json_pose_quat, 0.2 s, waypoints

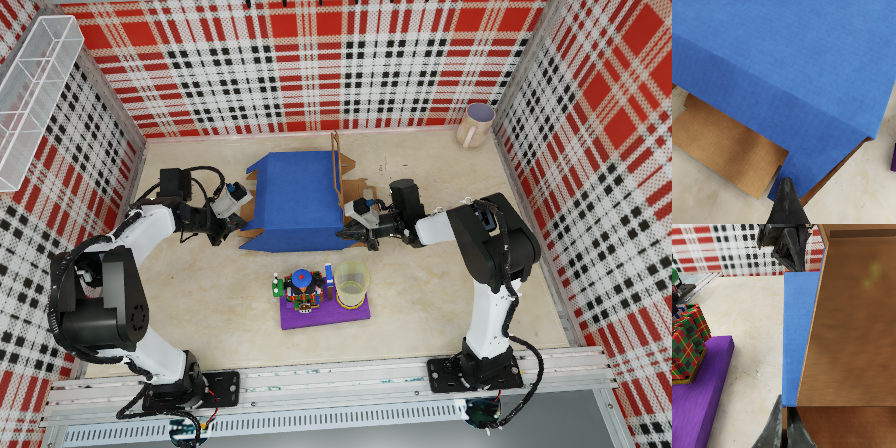R 332 -33 91, 1 97 -25, 100 -1 -2, 2. L 363 208 108, 32 -62 -72, -88 -48 3, 0. Camera -111 3 874, 51 -3 -86, -6 -100 0
{"right": {"position": [0.332, -0.033, 0.091], "rotation": [0.434, -0.566, -0.553, -0.430], "gripper": 0.002}, "left": {"position": [0.363, 0.208, 0.108], "rotation": [0.202, 0.800, -0.468, 0.316], "gripper": 0.000}}

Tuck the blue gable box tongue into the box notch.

{"right": {"rotation": [0.434, -0.567, -0.553, -0.430], "gripper": 0.000}, "left": {"position": [0.366, 0.188, 0.081], "rotation": [0.184, 0.808, -0.463, 0.316]}}
